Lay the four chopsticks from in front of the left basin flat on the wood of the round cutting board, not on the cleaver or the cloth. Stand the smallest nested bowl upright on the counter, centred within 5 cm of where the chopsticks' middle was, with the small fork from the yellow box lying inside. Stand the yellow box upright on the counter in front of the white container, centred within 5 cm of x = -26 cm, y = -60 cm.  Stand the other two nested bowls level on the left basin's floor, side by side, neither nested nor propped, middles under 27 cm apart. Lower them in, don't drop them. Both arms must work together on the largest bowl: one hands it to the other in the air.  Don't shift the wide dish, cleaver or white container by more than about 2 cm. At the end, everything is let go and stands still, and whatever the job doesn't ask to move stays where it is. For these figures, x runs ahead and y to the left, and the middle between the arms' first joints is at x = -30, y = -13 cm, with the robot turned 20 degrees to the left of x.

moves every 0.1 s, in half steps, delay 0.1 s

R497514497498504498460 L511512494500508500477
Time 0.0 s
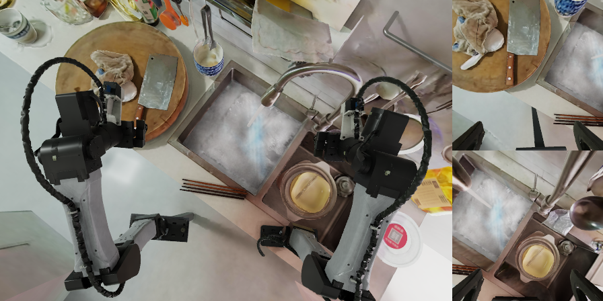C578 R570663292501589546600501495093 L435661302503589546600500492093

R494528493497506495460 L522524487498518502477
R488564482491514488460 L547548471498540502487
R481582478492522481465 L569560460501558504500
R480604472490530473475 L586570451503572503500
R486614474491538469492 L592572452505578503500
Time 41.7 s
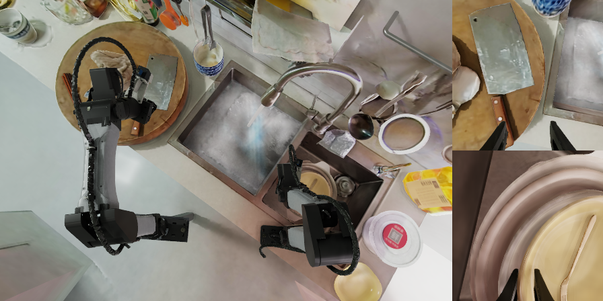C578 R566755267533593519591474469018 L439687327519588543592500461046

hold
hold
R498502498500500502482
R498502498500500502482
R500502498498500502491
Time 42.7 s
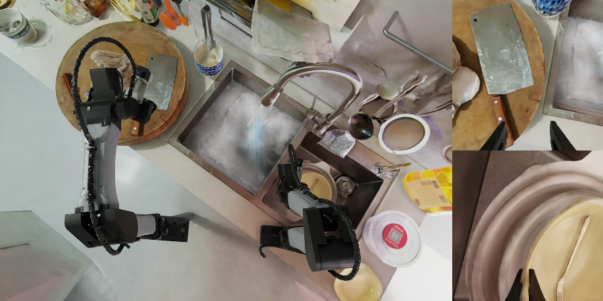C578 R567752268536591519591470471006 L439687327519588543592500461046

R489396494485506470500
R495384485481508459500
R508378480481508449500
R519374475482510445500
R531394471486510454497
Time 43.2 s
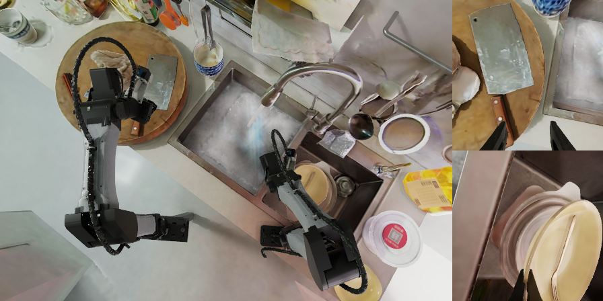C578 R560735273546587516587459475003 L439687327519588543592500461046

R534410470488508464497
R536430470493504475497
R530436477496502482497
R524442489501500487497
R522448495502500489497
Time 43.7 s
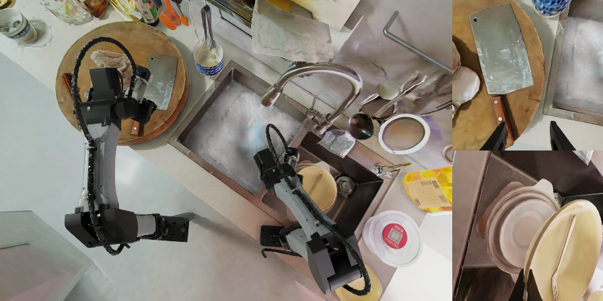C578 R561725269554584509582449474003 L439687327519588543592500461046

R520456496502498489497
R520460496500498490497
R518464496500498490497
R516468497500498490497
R516470497500498490497
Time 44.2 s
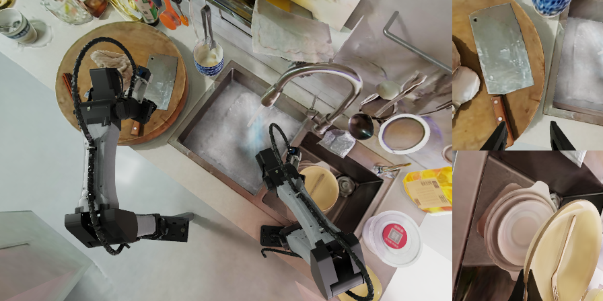C578 R561722269554584510582450473003 L439687327519588543592500461046

R516470497500498490497
R516470497500498490497
R516470497502498489497
R514470497502498489497
R514474499500498490497
R514478499499498488497
R514480499499498488497
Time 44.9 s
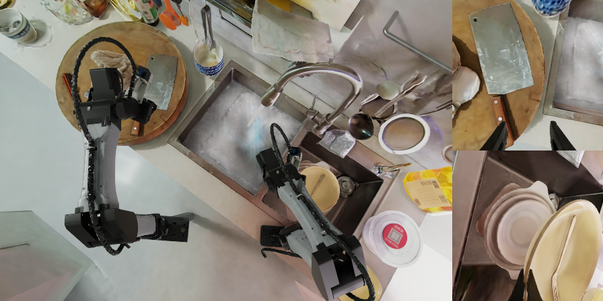C578 R561721269554584510583450473003 L439687327519588543592500461046

R514480499500498490497
R514480499500498490497
R514480499500498490497
R514480499500498490497
R514480499500500490497
R514482499502500489497
R512484499502500489497
R512484499502500489497
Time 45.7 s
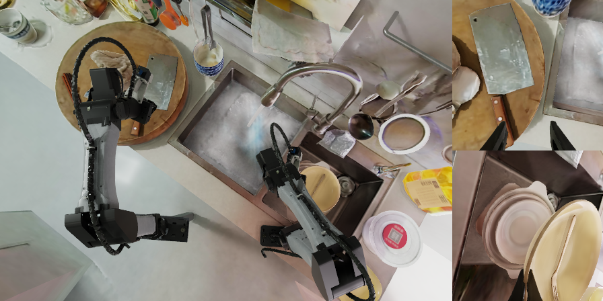C578 R562721269554583510582450474003 L439687327519588543592500461046

R512486499502498491497
R513486501502500491497
R511486502502500491497
R511486502502500491497
R510486500502500491497
R511486502502498491497
R511486502502498491497
R510486500502500491497
R510486500502500491497
R510486500502500491497
R494484499502490491497
R479484496500482492497
R441480490500462492497
R411478486503448493497
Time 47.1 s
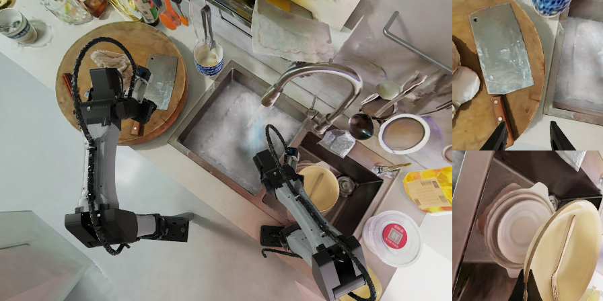C578 R559720269554583513583449480003 L439687327519588543592500461046

R394476482503436493497
R391474479503436495497
R394476474503436495497
R396480471501434496497
R399486469501434494497
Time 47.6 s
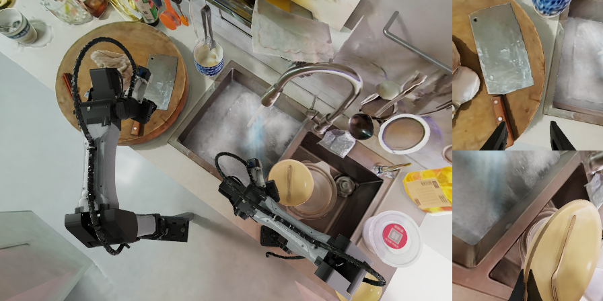C578 R535717264542583538584449520003 L439687327519588543592500461046

R401490466500432492497
R396492465501428494497
R392494466503428495497
R388496467503426497497
R384498466506424499497
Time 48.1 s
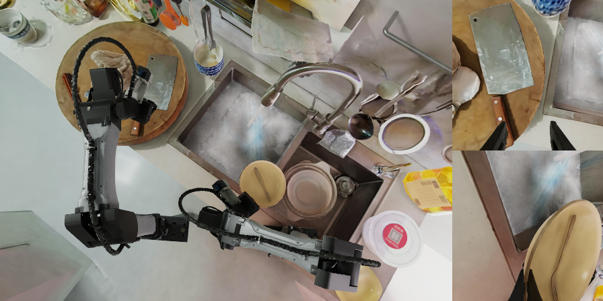C578 R515717256521583551564449557003 L439687327519588543592500461046

R382502466506422501497
R380506467507420503497
R390526475507434503497
R402546480507448505497
R428552489507466505497
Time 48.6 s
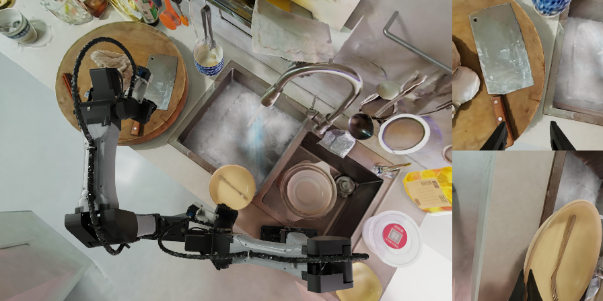C578 R497720248498584554531449580003 L439687327519588543592500461046

R451548492507480505497
R464532495506488507497
R471524496506494509497
R477518499506496509497
R483518498506496507497
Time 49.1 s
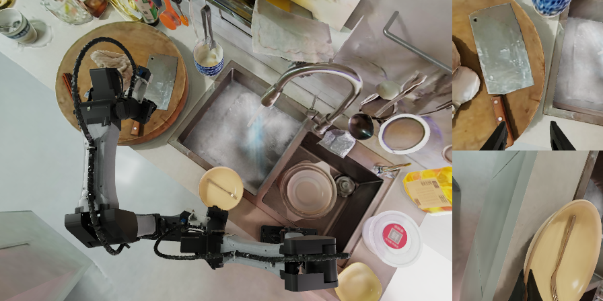C578 R491728247493584554522448583003 L439687327519588543592500461046

R485514499505498505497
R487514499505498505497
R487512499505498503497
R489512498
R491512496
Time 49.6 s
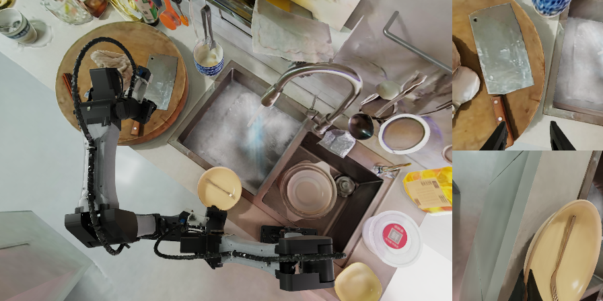C578 R490730247492583555522447582003 L439687327519588543592500461046

R491510496
R492510493
R492510493
R492510493
R492510493
R492510493
R492510493
R494510493
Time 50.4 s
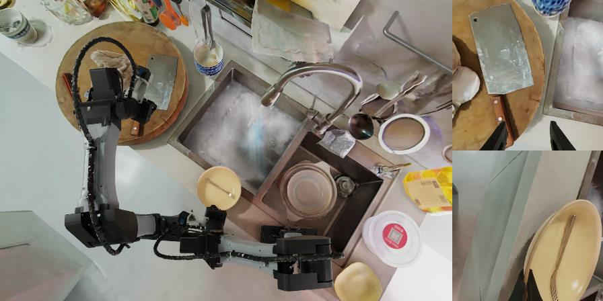C578 R489730247491582557522446581003 L439687327519588543592500461046

R497508495
R499506494
R501506496
R501506496
R501506496
R501506496
R501506496
R501506496
R503506495
R503506495
R503506495
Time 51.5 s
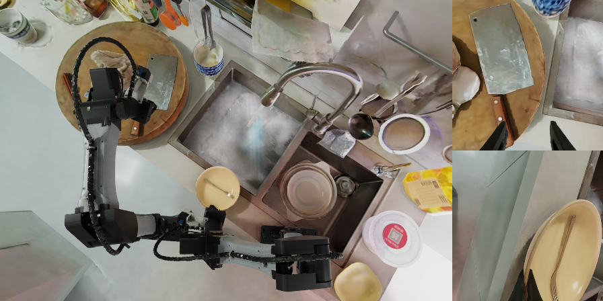C578 R489730247490581557522446581003 L439687327519588543592500461046

R503506495496500501517
R503506495496500499517
R503506495496500499514
R499502496
R497486488
